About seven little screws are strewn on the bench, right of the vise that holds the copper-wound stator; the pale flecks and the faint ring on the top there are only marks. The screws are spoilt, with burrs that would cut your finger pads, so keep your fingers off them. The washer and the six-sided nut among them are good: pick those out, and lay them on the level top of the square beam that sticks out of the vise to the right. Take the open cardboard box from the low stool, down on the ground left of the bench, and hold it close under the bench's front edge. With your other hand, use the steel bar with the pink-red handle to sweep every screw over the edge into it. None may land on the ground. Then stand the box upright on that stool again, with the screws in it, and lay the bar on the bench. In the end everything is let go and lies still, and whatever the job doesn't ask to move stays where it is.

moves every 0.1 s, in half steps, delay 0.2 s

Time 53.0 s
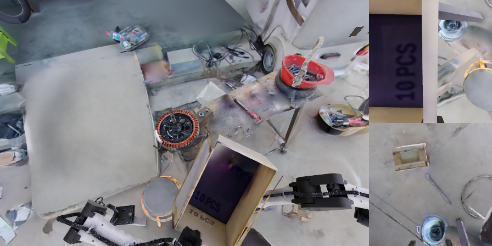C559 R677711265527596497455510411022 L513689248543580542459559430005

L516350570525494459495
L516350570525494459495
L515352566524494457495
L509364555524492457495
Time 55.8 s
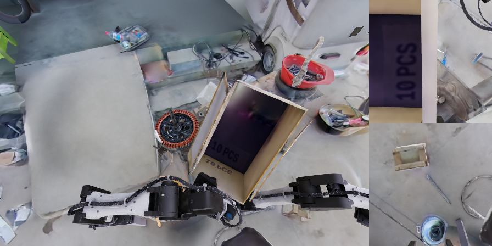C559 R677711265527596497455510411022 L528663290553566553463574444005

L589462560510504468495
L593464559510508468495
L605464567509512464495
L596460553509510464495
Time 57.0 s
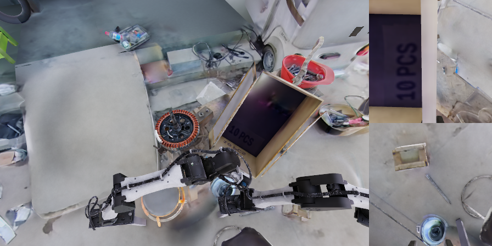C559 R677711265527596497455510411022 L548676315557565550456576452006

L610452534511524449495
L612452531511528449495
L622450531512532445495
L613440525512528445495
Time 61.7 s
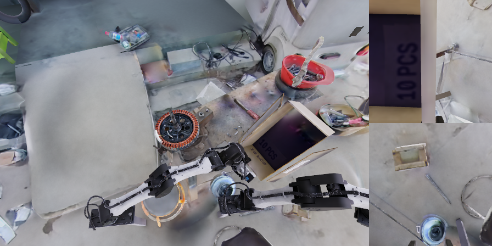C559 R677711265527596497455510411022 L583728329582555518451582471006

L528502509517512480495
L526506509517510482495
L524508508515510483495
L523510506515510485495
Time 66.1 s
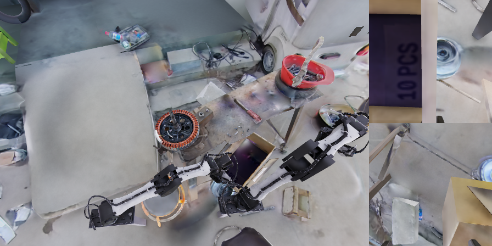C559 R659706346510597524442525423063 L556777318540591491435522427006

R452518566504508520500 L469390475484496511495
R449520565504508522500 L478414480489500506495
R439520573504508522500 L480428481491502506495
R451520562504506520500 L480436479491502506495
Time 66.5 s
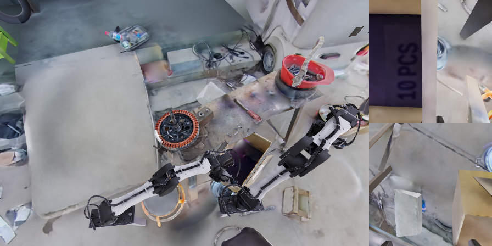C559 R652706355506596526439524424063 L553768317537592489438515423006

R447518561502508520500 L478438480491504506495
R444518560500510522500 L480438479491504506495
R434518568500510522500 L482440483491504506495
R442520558500506520500 L488446488494504503495
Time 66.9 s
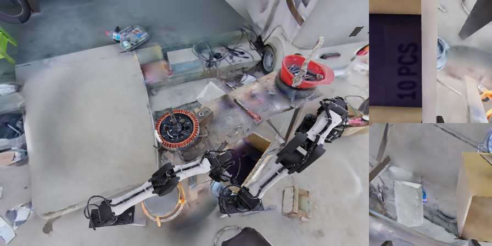C559 R645706364501596528437522426063 L552767316535593488438513422006

R437520553498508523500 L492460491
R437520551496510523500 L495476497
R425520557496510523500 L496492499
R434520549496506521500 L496504499
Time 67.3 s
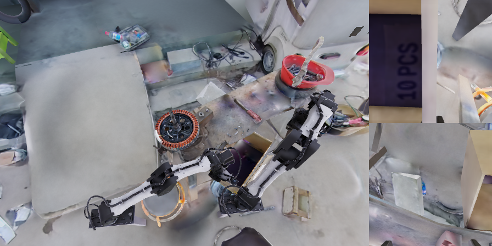C559 R636705372496596528434519427063 L551760314535593485438511422006

R430520548494506523500 L496508499
R431520546494508523500 L498508500
R426522547494510523500 L502506502
R430522540494508522500 L503506504
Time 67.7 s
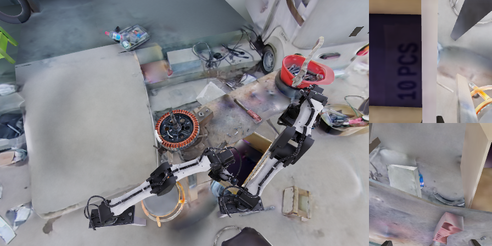C559 R627705379492596528433516428063 L550760314533593485437510423006

R436522537494506522500 L503506504
R447522533494508520500 L502510502
R453522529493508518500 L502510502
R454522527493506518500 L502510502
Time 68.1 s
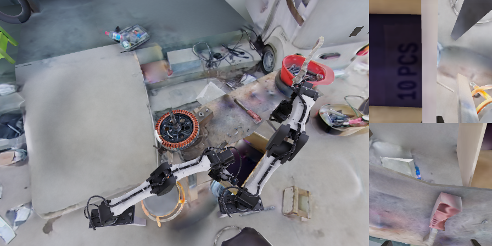C559 R617705385487595528431512429063 L551759314534593485437510423006

R460522524493504516500 L500510502
R465522519493504516500 L500512500
R469524516493504516500 L500512500
R470524514493504516500 L500512500
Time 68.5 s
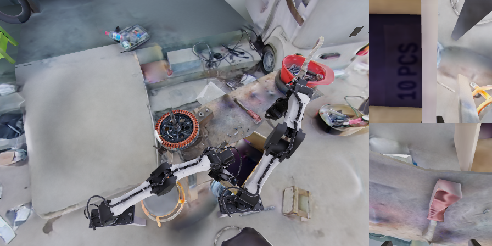C559 R612705388485595528429509430063 L551759314534593485437511423006

R470522516494502513500 L500512500
R469522516494502513500 L500512500
R472522516494502513500 L498510500
R478522512494502511500 L498512498
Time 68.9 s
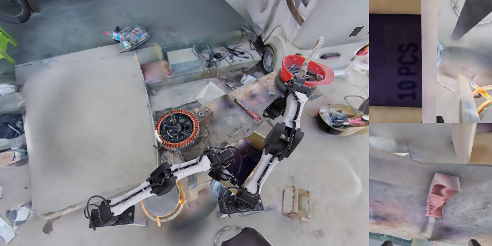C559 R610705389483595528428508431063 L551759314534593485437511423006

R483524509494502511500 L496512499
R485524507494500511500 L496512499
R485524507494500511500 L495512497
R485524507494500509500 L493512497
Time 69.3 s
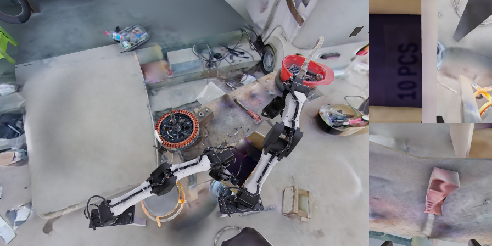C559 R609705390483594528428507431063 L552758315535592486437512423006

R487522505494500509500 L493512497
R488512502495500507500 L493512497
R494502501 L493512497
L494512499
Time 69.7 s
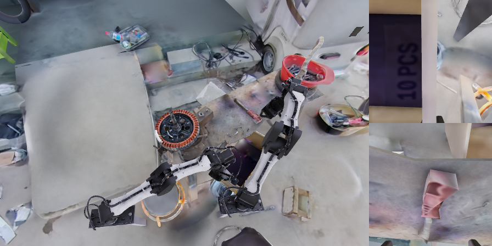C559 R607708391478594525428502431063 L552758315535592486437512423006

L496510499
L496508499
L496508499
L496504499
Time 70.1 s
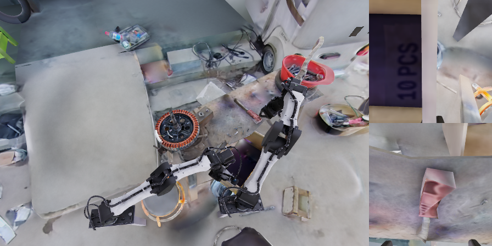C559 R607708391478594525428501431063 L551759314535593485437512423006

hold
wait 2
R489526508489500488500
R479548516482498479500
R475558519477498476500
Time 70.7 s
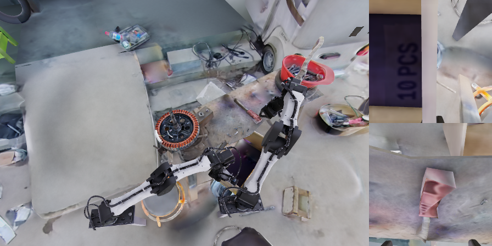C559 R607708391478594525428501431063 L551760314535593485437511423006

R485564515479500478500
R502556508484504479500
R513546502486506480500
R515542503490504482500
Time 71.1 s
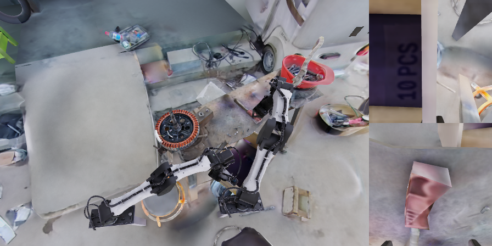C559 R599716395484598515431499428063 L551760314534593485437511423006

R517546503491504485500
R511544506496502489500
R511542504496502491500
R513544502497502493500
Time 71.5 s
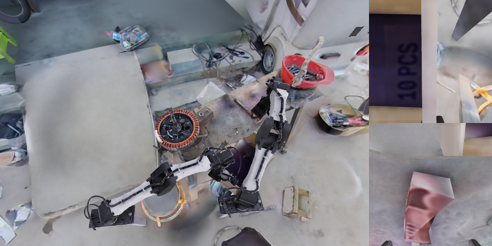C559 R600719395488599512429500429063 L551760314534593485437511423006

R513538506498502492500
R511538504498500492500
R511534504498500492500
R511530502498500492500
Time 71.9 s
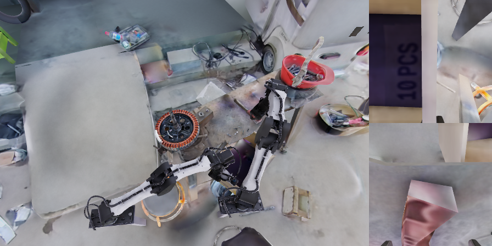C559 R600722395488599512429500430063 L551760314534593485437511423006

R511524502498500492500
R508522500497500493500
R508520500497500493500
R510520500497500493500
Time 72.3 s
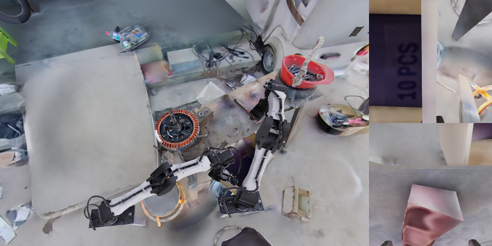C559 R600723395489599512429500430063 L551760314534593485437511423006

R508518500497500494500
R508514498
R504508499
R502504498
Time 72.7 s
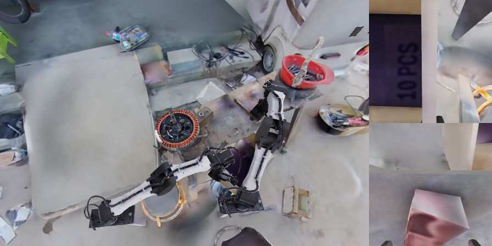C559 R601725396491599511429501430063 L551760314534593485437511423006

hold
hold
R500496500
R500494502
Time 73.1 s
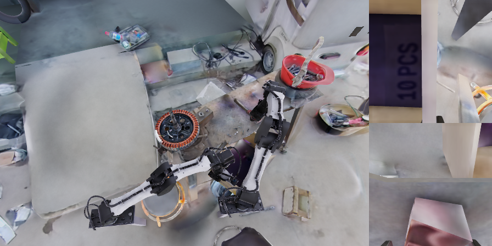C559 R601726395492599510429501430063 L551760314534593485437511423006

R500494500
R500494502
R500494502
R500496500
R500496500
R500496500
R500496502
R500496500
R500496500
R500496500
R500496502
R500496502
R500496502502500500460
R500496500502500500460
R500496500502500500477
R500498498500500500486
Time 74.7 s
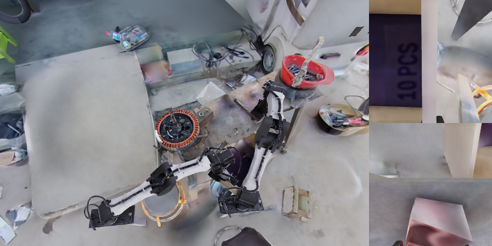C559 R601726396492599510428501430036 L551760314534593485437511423006

R500498498500500500486
R500498498500500500486
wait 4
R497498494500484500508
R494500491498468498500
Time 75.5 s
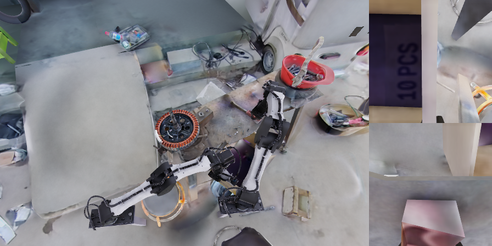C559 R601726396492599510428501430036 L551760314534593485437511423006

R492500489495454495500
R491500487492448491500
R494500489487446486500
R494502491484444483500
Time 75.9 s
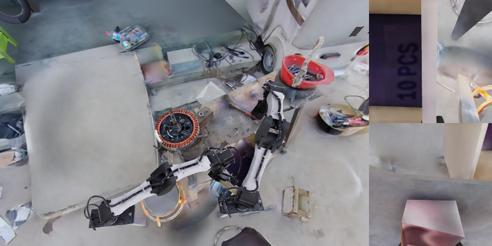C559 R601726395491599509440502420036 L551760314534593485437511423006

R493508493481446477500
R492516489479448474500
R493520487476450470500
R496522491475450466500
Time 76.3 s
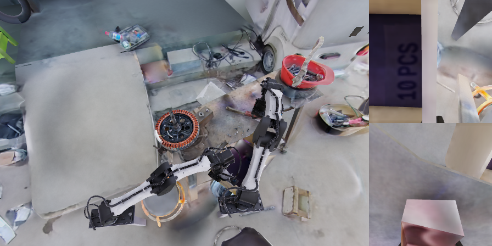C559 R600723396500600507461506408036 L551760314534593485437511423006

R501522496477450464500
R504520499478452461500
R505520503482452459500
R508520509484454458500
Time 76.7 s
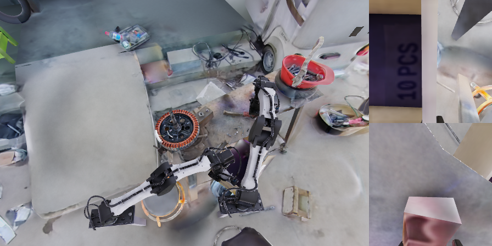C559 R598724397513599503484505401036 L551760314534593485437511423006

R509520517488454458500
R511510524494454456500
R512506530500452455500
R512506539502450457500
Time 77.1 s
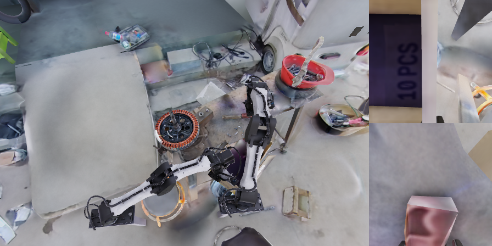C559 R596726398529596500505499400037 L551760314534593485437511423006

R508506551507446460500
R505506560509446464500
R503506569512444469500
R500506575515442473500
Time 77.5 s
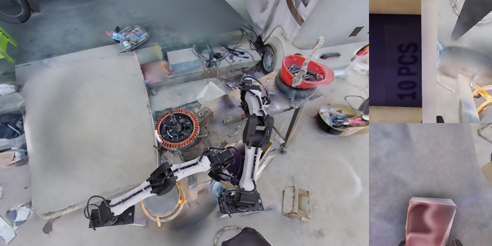C559 R597726399544589508526495404037 L551760314534593485437511423006

R497506580514442479500
R497506578513446485500
R494506574512454489500
R492508565511460494500
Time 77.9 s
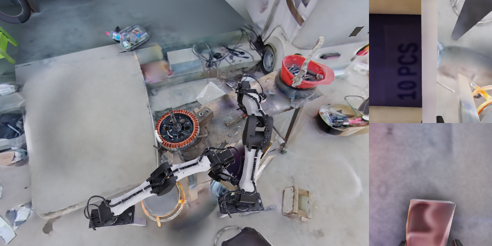C559 R597726405549585521549494413037 L551760314534593485437511423006

R493508556510466498500
R491508551508470500500
R493508548508472500500
R493508546508472500500
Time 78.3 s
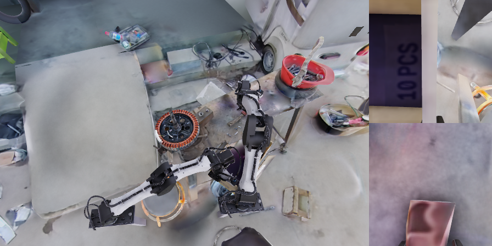C559 R596726411546583530563494422037 L551760314534593485437511423006

R495506540508478498500
R500506533508486498500
R501506528508492500500
R503506526508496500500
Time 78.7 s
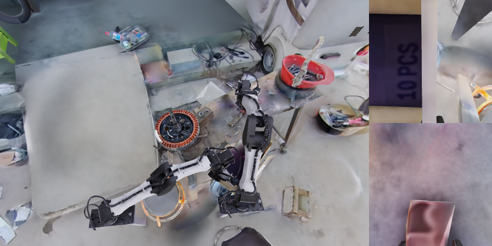C559 R594726413542584535571494430036 L551760314534593485437511423006

R505506524508498500500
R505506524508498500500
R506506521508498498500
R507506517
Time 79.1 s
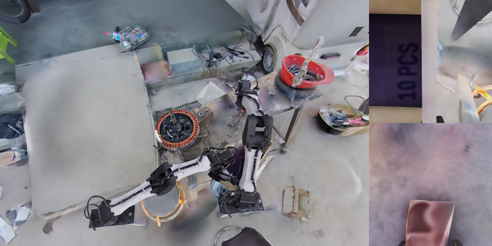C559 R593726414541584537572495431036 L551760314534593485437511423006

R508506511
R507506505
R506508501
R504508499
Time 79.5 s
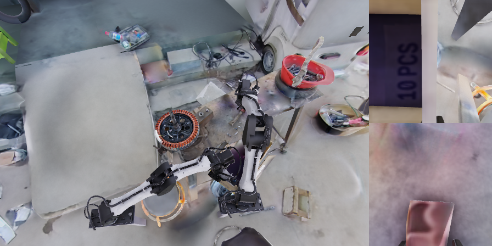C559 R594726417541582540573497432036 L551760314534593485437511423006

R504508497
R503508495
R503506495
R503506495
R503506495
R501506496
R501506496
R501506496
R501506496
R503506495
R504506497
R502506498
R502506498
R501506496
R501506496
R508506488
R512504479
R517504470
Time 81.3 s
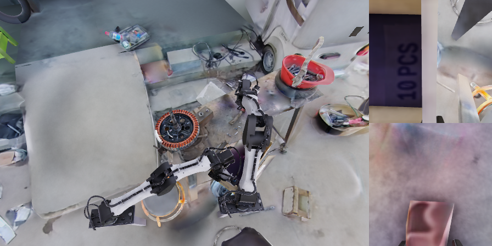C559 R594726417541582540573497432036 L551760314534593485437511423006

R519504460
R521504449494502499500
R523504439490502500500
R527502430488502500500
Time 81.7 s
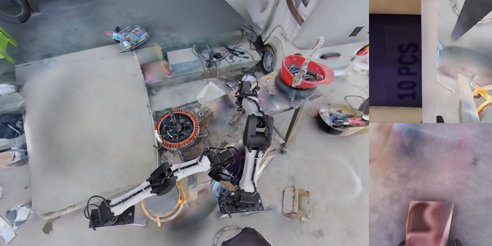C559 R594726417542579546573501432036 L551760314534593485437511423006

R528502421482502501500
R526504415480502500500
R522504414478500500500
R520502413478500500500
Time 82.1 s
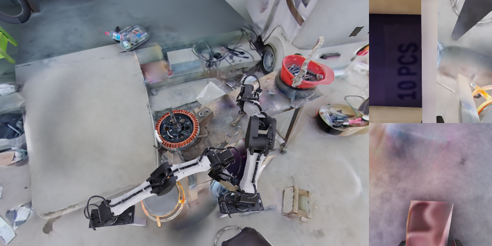C559 R597726413542577548572504431036 L551760314534593485437511423006

R517502411478500500500
R514502414478500500500
R514502414478500500500
R512500414478498502500
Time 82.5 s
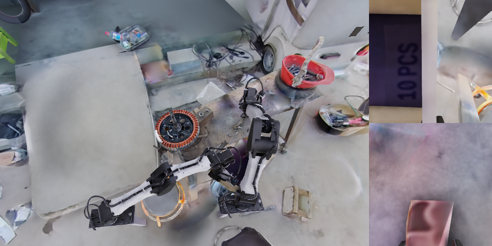C559 R599726407543577548572503431037 L551760314534593485437511423006

R512500414478498502500
R510498415480498502500
R508498417480498502500
R506498417480498502500
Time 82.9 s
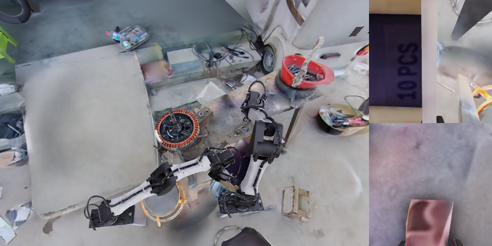C559 R602726401543577547572503430037 L551760314534593485437511423006

R505496420482498501500
R505496420482498503500
R503496420482496503500
R503496422482496503500
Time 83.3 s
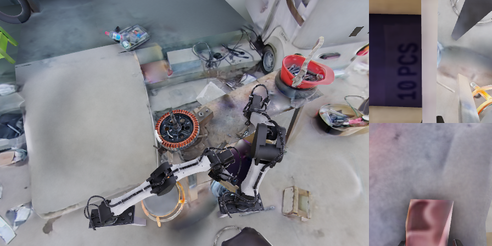C559 R604726395544577547571502430037 L551760314534593485437511423006

R501496422482496503500
R500496425484496503500
R500494427484496503500
R496494438485496505490
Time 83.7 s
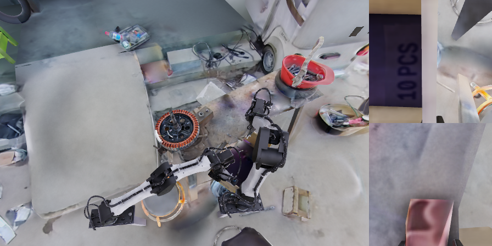C559 R606726390544577546571501430037 L551760314534593485437511423006

R492494451485496505490
R488494460485496505490
R488494461485496505490
R488494461487496505490
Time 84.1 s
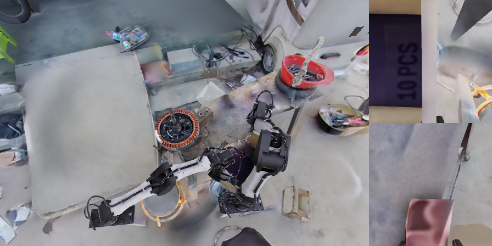C559 R607726386545577545571500430037 L551760314534593485437510423006

R473466475485492505490
R456436492487490505490
R437438522491488504490
R424444551498486502490
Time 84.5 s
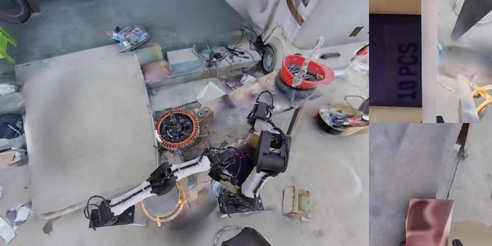C559 R606726382544581540571496430037 L551760314534593485437510423006

R412452574506484501490
R414468582506486501490
R420480581504488501490
R424482580506490499490
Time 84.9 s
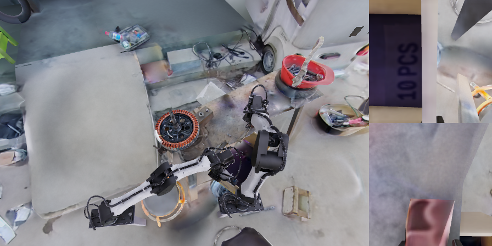C559 R596721389539582541578495437036 L551760314534593485437510423006

R422476580508490498490
R422472580510490498490
R425470578510490500490
R441470562508492500490
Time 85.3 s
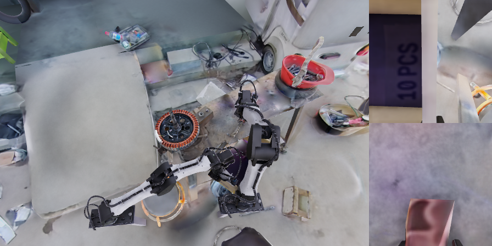C559 R585723399536583542582494443036 L551760314534593485437510423006

R451480550508494500490
R457490543508496498490
R457494541508496500490
R459490541508496500490
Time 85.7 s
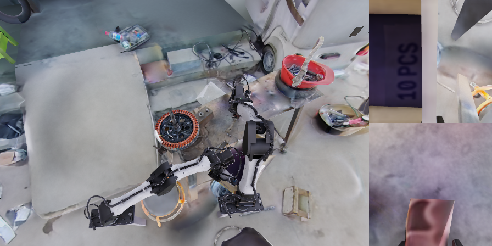C559 R580724405534583544584494446036 L551760314534593485437510423006

R466486537510498500490
R472482534512500500490
R474486532512500500490
R475492531512500500490
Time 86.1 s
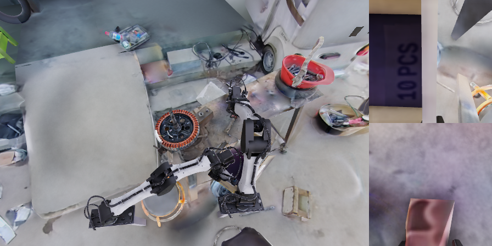C559 R578726406533584543585493447036 L551760314534593485437510423006

R475498531512498500490
R475504531513498502490
R475502527511498502490
R474502523509498502490
